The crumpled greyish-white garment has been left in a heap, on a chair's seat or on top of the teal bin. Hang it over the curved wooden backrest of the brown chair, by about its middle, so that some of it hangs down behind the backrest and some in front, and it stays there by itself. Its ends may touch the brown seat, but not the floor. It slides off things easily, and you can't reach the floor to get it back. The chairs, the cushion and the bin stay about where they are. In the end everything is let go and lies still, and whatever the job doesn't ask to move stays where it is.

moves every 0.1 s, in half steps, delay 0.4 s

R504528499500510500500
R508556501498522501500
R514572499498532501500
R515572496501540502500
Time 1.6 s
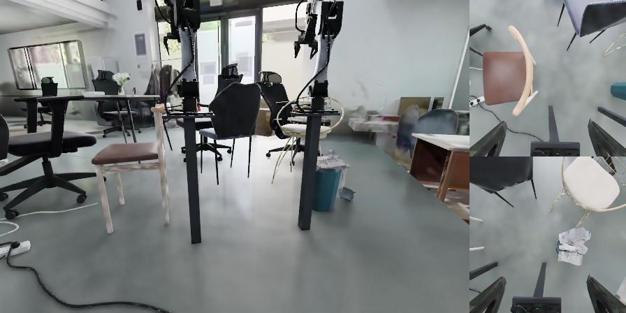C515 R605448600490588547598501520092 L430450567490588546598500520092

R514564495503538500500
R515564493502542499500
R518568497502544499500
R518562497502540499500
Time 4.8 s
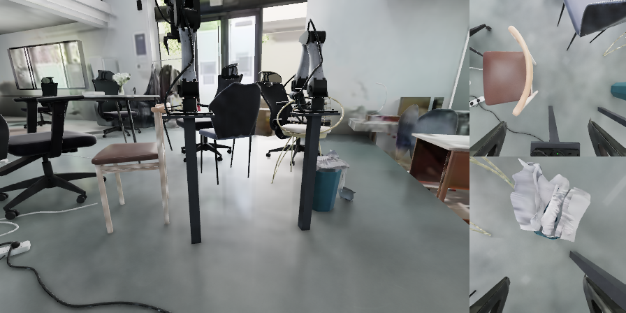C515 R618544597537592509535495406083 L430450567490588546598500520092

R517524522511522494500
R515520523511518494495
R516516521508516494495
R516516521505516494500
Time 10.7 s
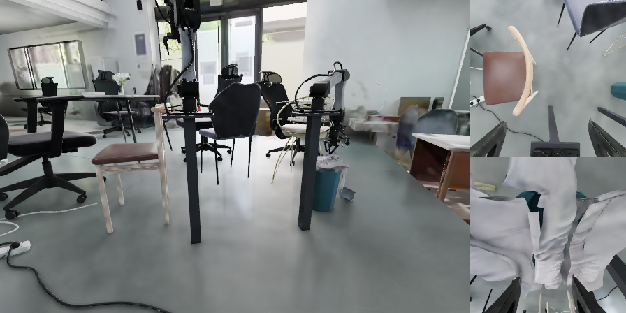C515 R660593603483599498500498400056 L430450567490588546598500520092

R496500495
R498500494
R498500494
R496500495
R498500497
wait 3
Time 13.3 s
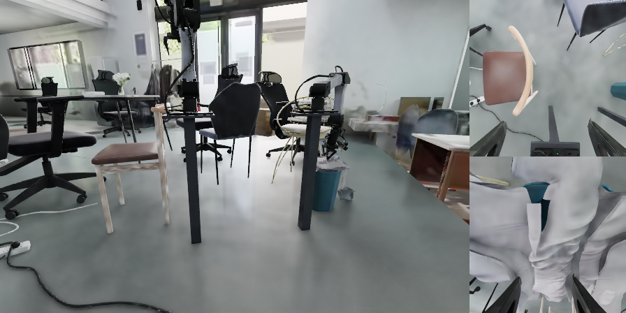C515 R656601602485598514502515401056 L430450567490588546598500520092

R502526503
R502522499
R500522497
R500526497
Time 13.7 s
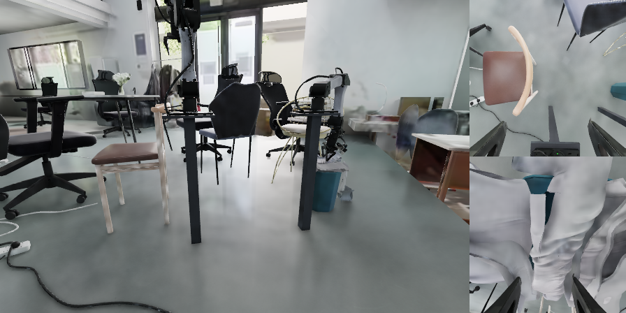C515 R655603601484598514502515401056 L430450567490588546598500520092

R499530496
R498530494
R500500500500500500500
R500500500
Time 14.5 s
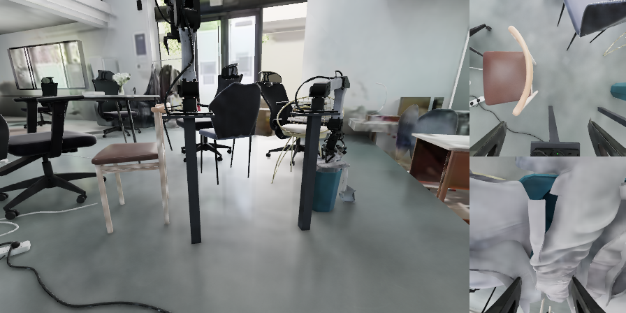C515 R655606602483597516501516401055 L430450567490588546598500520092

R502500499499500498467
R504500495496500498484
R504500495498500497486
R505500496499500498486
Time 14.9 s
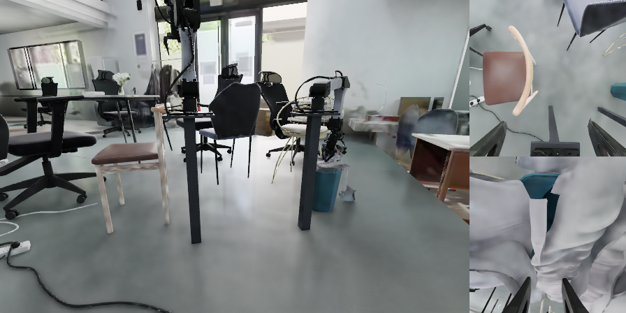C515 R655606603483597517501517401024 L430450567490588546598500520092

R504500495499500498486
R503502498
R503504498
R503504498
R503504498
R502504499
R502506499
R500500500
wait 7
R500498507
R498498514
R502486519
R500474523
R501458524
R501442524
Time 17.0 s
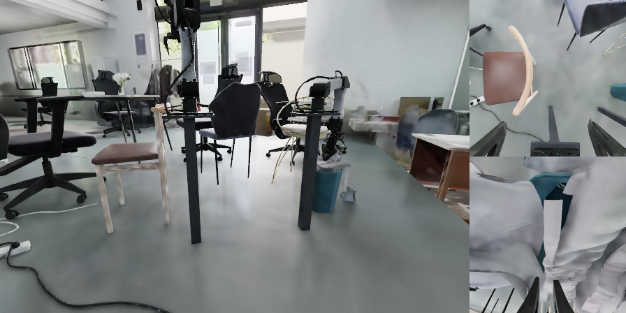C515 R655606603483597517502517402014 L430450567490588546598500520092

R505428529508502501490
R509422538511502502490
R512420541513500500490
R510422543513500500490
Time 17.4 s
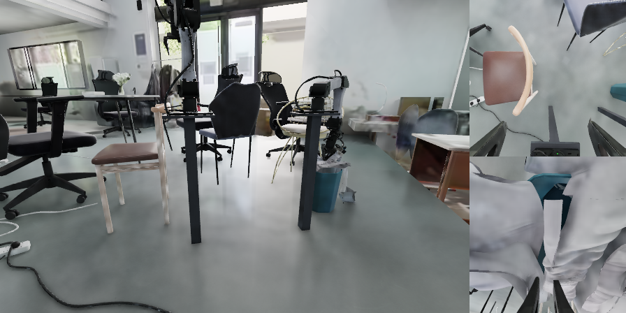C515 R654605602484598513502513401014 L430450567490588546598500520092

R511420544513500500490
R511422547516500501490
R510438546516500501490
R510454543516500501490
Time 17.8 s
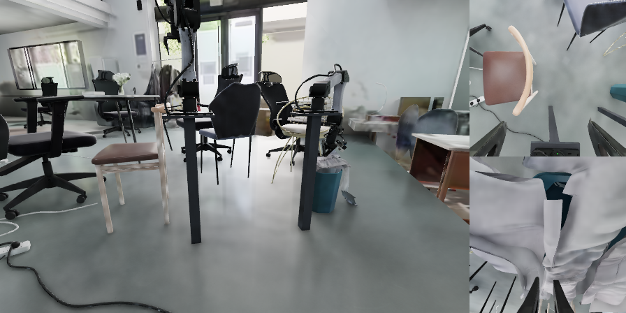C515 R653597600483598511502511401014 L430450567490588546598500520092

R509464541514500502490
R508466540514500502490
R507466542514500502490
R507466542516500501490
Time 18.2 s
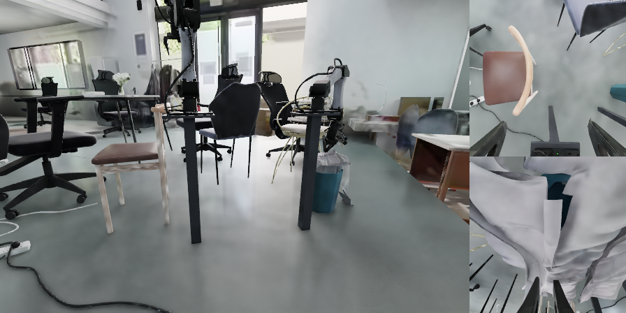C515 R654591601484598511502511401014 L430450567490588546598500520092

R508470540514500502490
R505480529511500502490
R502490519507502502490
R500496510
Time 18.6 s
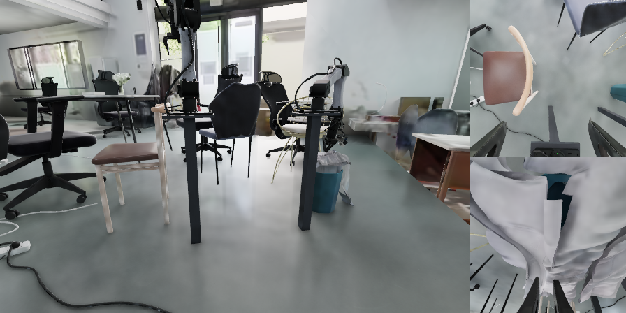C515 R654590602484598511502512401014 L430450567490588546598500520092

R502498509
R500498507
R500498507
R500500507
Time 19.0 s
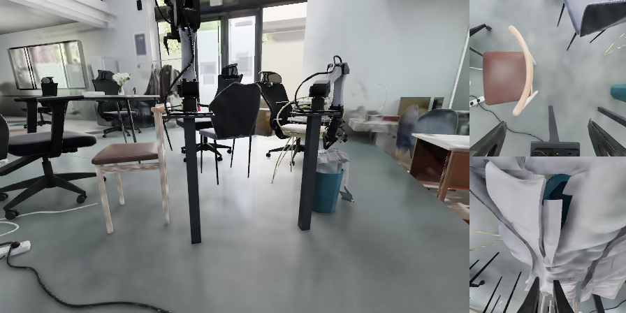C515 R655587604483598515502515401014 L430450567490588546598500520092

R500500507
hold
hold
hold
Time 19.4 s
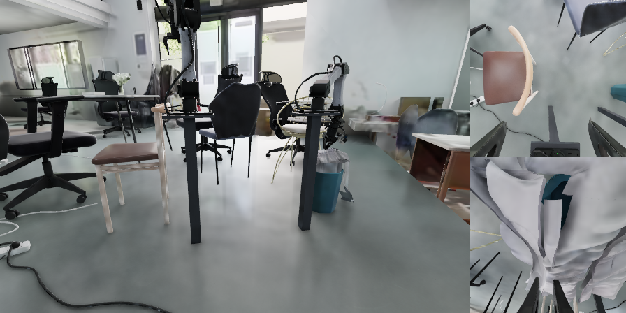C515 R655587605483597515501516401014 L430450567490588546598500520092

hold
hold
hold
hold
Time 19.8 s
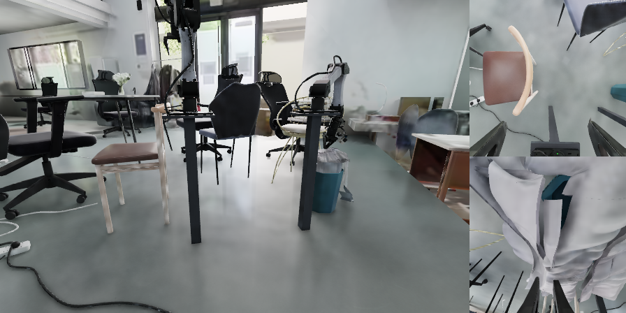C515 R655586606483597516501517401014 L430450567490588546598500520092

R499502496
R498498511502500499490
R495492526
R495486539506500498490
R495484546506500498490
R496482544506502501490
R498480550507502500490
R500484536507502500490
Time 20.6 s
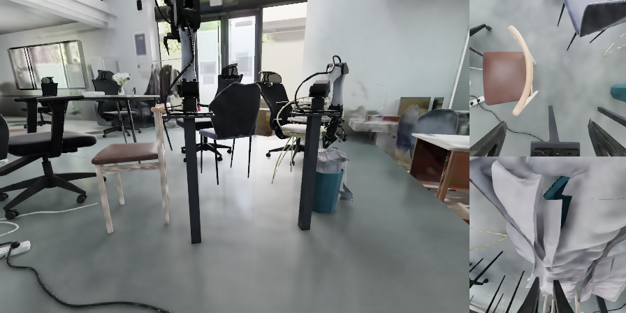C515 R654586608483597517501518402014 L430450567490588546598500520092

R500484533506502501490
R502484529
R501482534506502501490
R501484527506502498490
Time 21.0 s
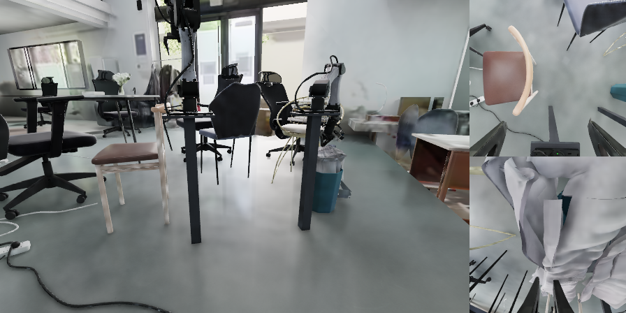C515 R653584615484597520502520402014 L430450567490588546598500520092

R501486522
R501486522
R502484526504502499490
R503484528506502498490
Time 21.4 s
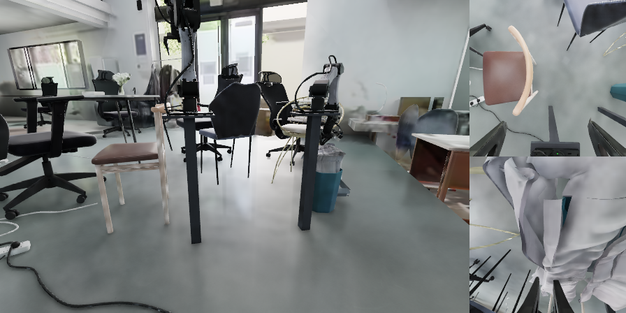C515 R653583619483596521501522402014 L430450567490588546598500520092

R504484525506502498490
R506486518
R507488515
R508488514
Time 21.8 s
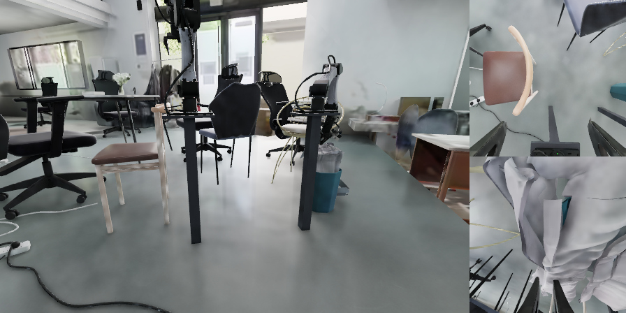C515 R652582621483596523500523403014 L430450567490588546598500520092

R507488512
R507488512
R507488512
R506490511
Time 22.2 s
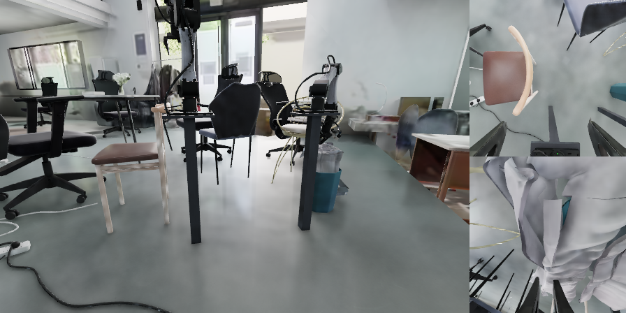C515 R652582622483596523500524403014 L430450567490588546598500520092

R506490511
R505494506
R505496504
R506498501
R506500501
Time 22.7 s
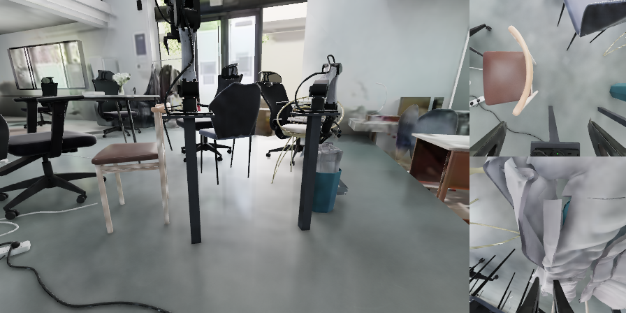C515 R652581623483596524500524403014 L430450567490588546598500520092

R506500501
R504500499
R504500499
R504500499
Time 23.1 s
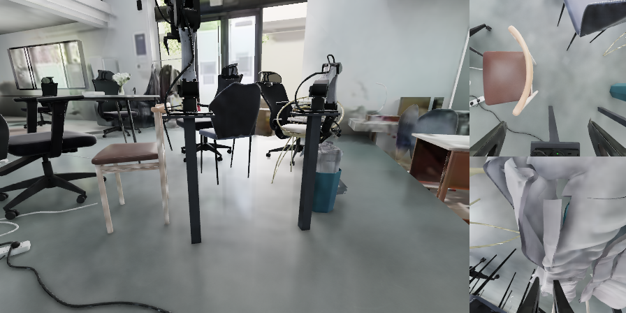C515 R652581624484595525499525403014 L430450567490588546598500520092

hold
R510486507
R520472513
R525460516
R525454516
R521448511
R518446504
R516442501
R513440497
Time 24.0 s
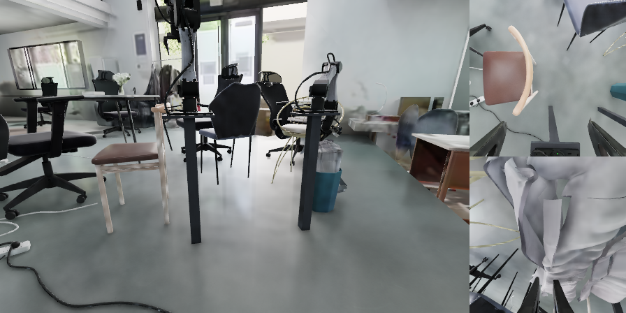C515 R654576627484595525499526403014 L430450567490588546598500520092

R513438497
R513436497
R512436496
R511440494
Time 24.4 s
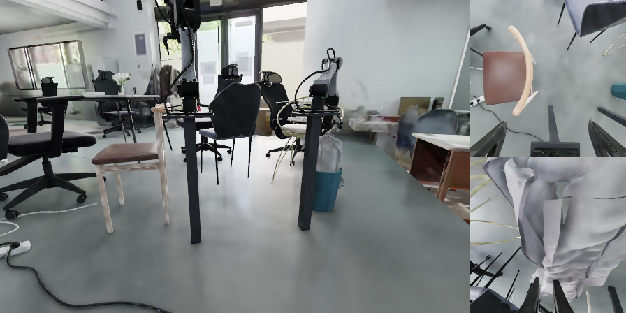C515 R655567629484595525500526403014 L430450567490588546598500520092

R510446493
R508452491
R507472490
R507488490
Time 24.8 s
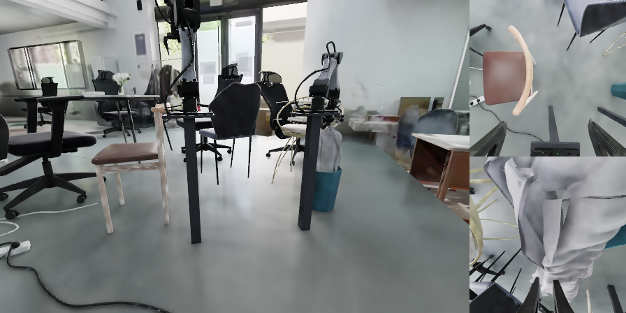C515 R657556631485595527501527404014 L430450567490588546598500520092

R505502486
R503504485495500504490
R503504485495500504490
R505504486
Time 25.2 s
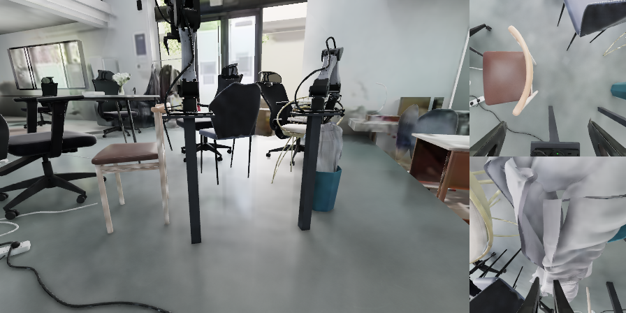C515 R657548631486595527501527404014 L430450567490588546598500520092

R503504490
R501506494
R498506497
R498506497
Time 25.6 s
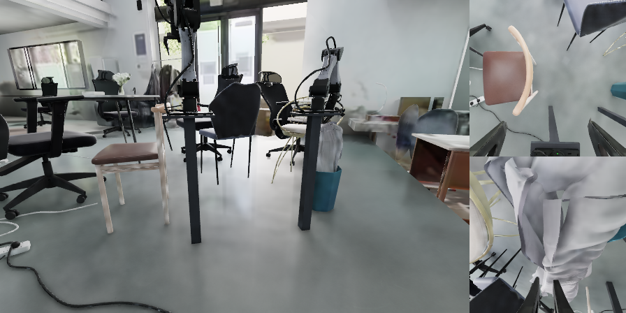C515 R658548631485595526501526404014 L430450567490588546598500520092

R498506497
R498506497
R498506497
R496506498
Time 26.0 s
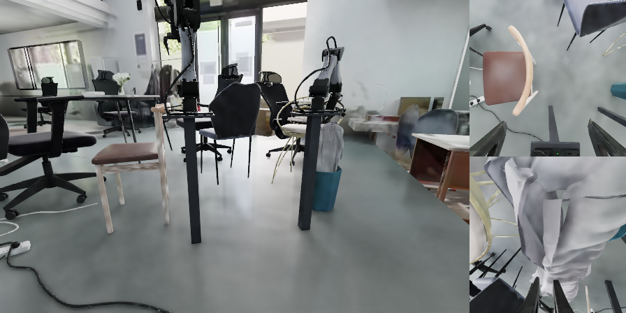C515 R658548630485596525501526403014 L430450567490588546598500520092

R496504498
R496504498
R496504498
R496504498
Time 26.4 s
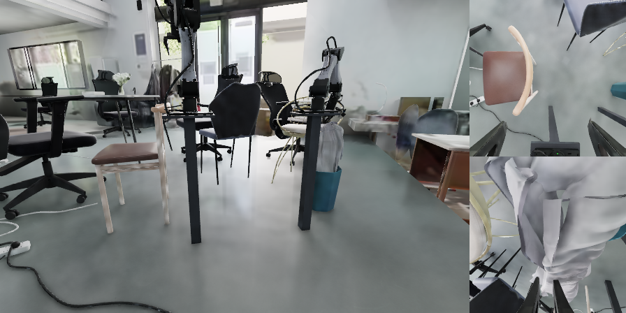C515 R658548630485596525501526403014 L430450567490588546598500520092

R496504498
R497504500
R497504500
R499504498
R499504498
R497504500
R499504498
R497482492
R497458487
R501434484
R506406488505500496490
R511390492508502494490
R510390493510500493490
R508392494508500494490
R506392495506500495490
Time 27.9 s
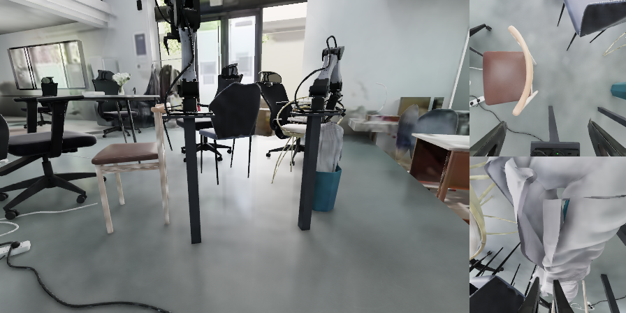C515 R657545627482596521500522402013 L430450567490588546598500520092

R510406503508500494490
R513400513511500492490
R511392511511500492490
R510388510511500492490
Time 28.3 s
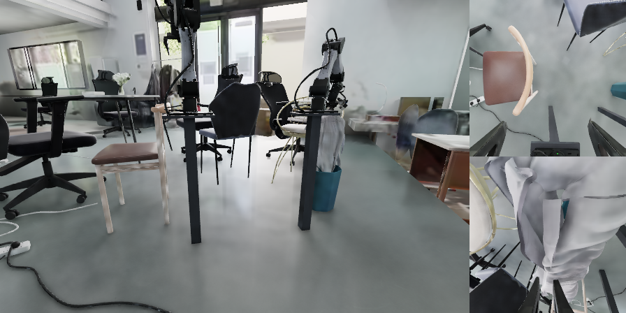C515 R656531624481596521500522402013 L430450567490588546598500520092

R504382512513500490490
R497382512511498492490
R490388510510498493490
R470400510512494493490
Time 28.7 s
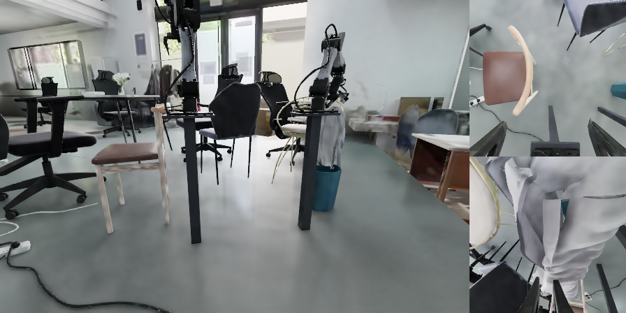C515 R656520624480596520500521402013 L430450567490588546598500520092

R449410506511490494490
R431416505509486496490
R418432505509484496490
R415448504510482497490
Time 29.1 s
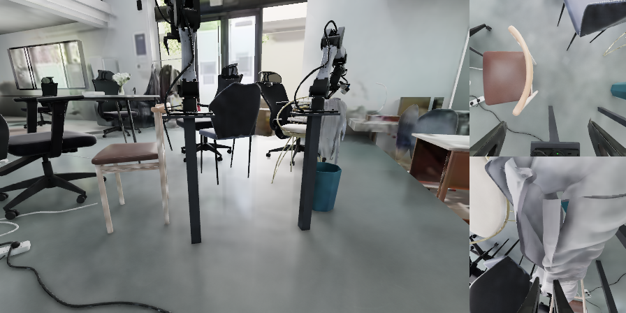C515 R656506623481596521500522402013 L430450567490588546598500520092

R408462495507482500490
R429480486503488500490
R428490485500490500490 L517504502501506502500
R422490484500488500490 L534508505504510502500
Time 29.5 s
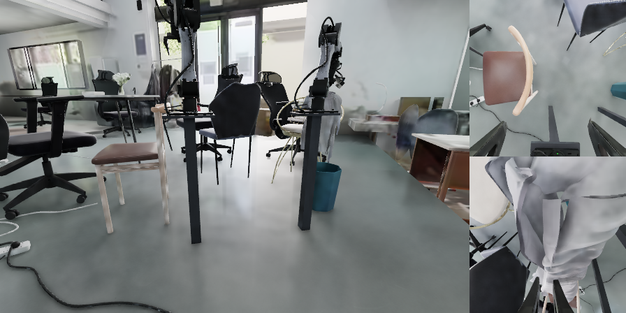C515 R646496624479595521509524403013 L430450567490588546598500520092

R408488485501484502490 L546510505505514504500
R433486488503490500490 L534504499505510504500
R433488488504490499490 L543504500508512504492
R427490487503488500490 L558510503509516506492
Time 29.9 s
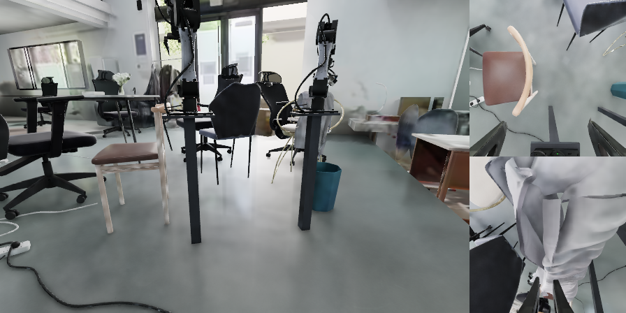C515 R634494623476595520517524404013 L431451568491588546598500519092

R409490484503484500490 L576514505510522507500
R432490487503490500490 L550510500506514505500
R432488487503490500490 L547510499506512505495
R427490487503490500490 L555512506510516507495
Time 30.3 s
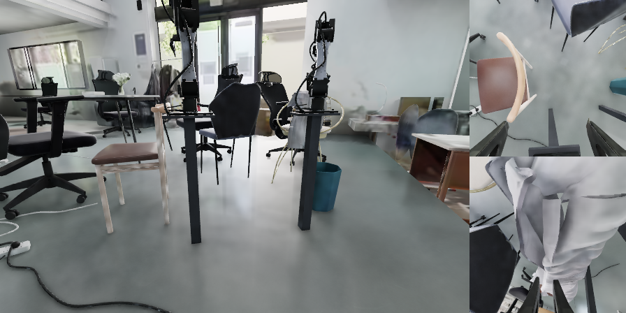C515 R622493622474595518524524406013 L439452569494587550600501510086

R411492485503486500490 L572516505510522507500
R435492487503490500490 L547512499506512505500
R436492486503490500490 L544512502508512507495
R429492483503490500490 L552512506510514507495
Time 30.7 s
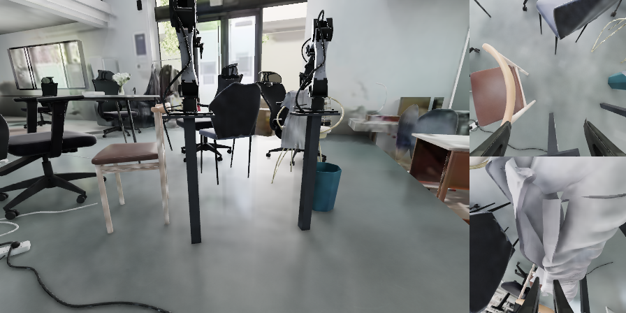C515 R611493621471595515532524409013 L450454571498584554600504497081

R413490481504486502490 L566516505510520507500
R435490484503490500490 L543512500508512507500
R436490486503490500490 L541512501508512507495
R431492485503490500490 L552510506509516508495
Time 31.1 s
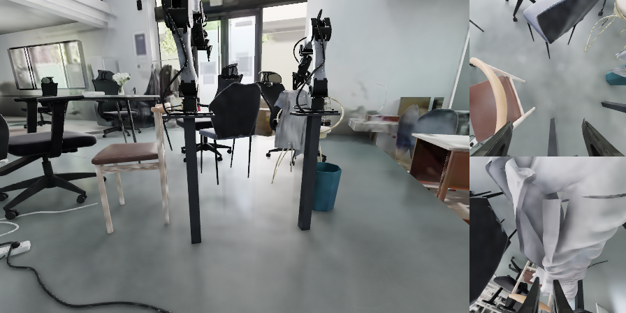C515 R599493620469594512540525411013 L461456572503581558599507485077

R412492484504486502490 L568514506510522507500
R436492489504490502490 L544512504508514507500
R439490489502492503490 L544518504506514508495
R430490491502490503490 L553518507507516510495
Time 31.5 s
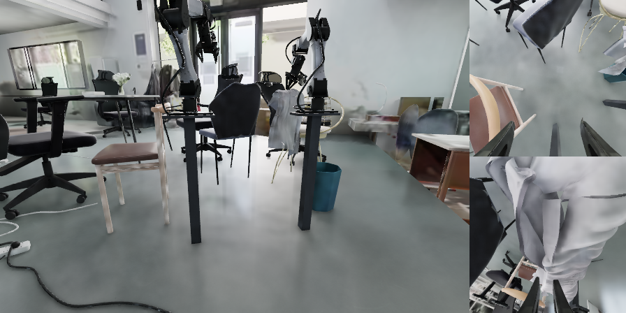C515 R589492619467594510546525415013 L470459573507579561596510476073

R413490491504486502490 L567524509508522511500
R433490498504490502490 L543522507504514509500
R433494501502490503490 L543522507506516511495
R426496501501490502490 L556520510508520511495
